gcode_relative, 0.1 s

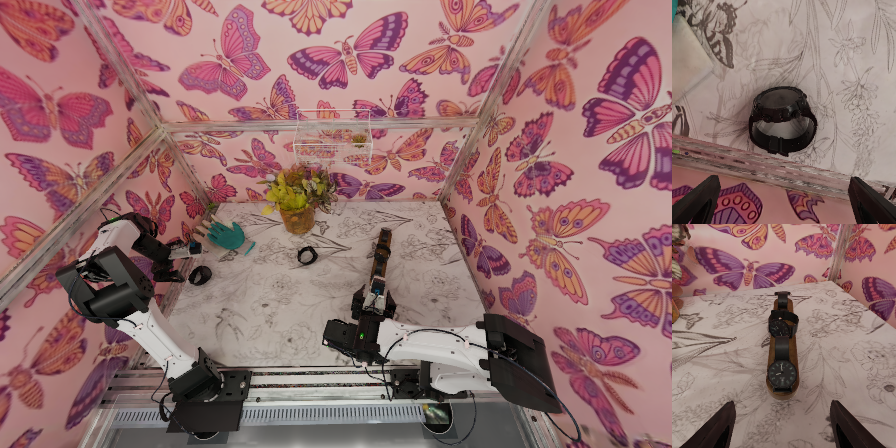R 209 -164 163, 90 -29 -33, -30 -95 2, 69. L 333 497 94, 3 -16 -99, -96 -27 2, 95. Camera -53 -51 798, 64 0 -77, -1 -100 -1

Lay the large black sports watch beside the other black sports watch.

T1 G91 G1 X0.0 Y0.0 Z0.0 A0.0 B0.0 C0.0 S70.4
T2 G91 G1 X0.5 Y-1.6 Z-1.8 A0.0 B-0.1 C0.6 S95.4
